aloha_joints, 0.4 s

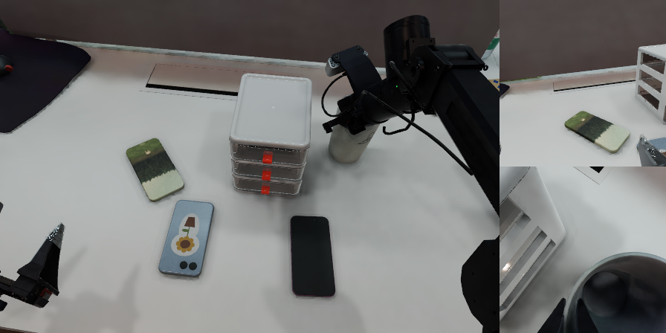R joints 11 131 124 -51 -15 -22, 552 -155 122, 44 35 -83, 61 -80 -1, 9. L joints 0 0 1 4 10 3, 247 273 178, 98 -18 3, -18 -98 -4, 87. Camera 74 -48 601, 58 8 -81, 14 -99 0
[-0.005, 0.000, 0.011, 0.074, 0.182, 0.048, 0.99, 0.197, 2.285, 2.167, -0.888, -0.255, -0.388, 0.10]

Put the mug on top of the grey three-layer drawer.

[-0.005, 0.000, 0.011, 0.074, 0.182, 0.048, 0.99, 0.135, 2.378, 2.346, -1.093, -0.432, -0.753, 0.00]
